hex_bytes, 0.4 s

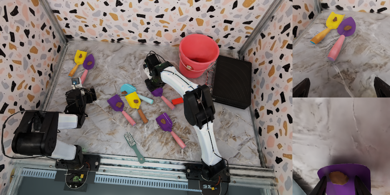R 52 859 515, -12 97 21, 87 0 49, 42. L -326 822 473, -16 42 89, 98 0 17, 93. Camera 891, 1 89 46, 100 -2 0

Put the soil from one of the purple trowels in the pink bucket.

79B7F78B18137D78198A9800800800800800800000
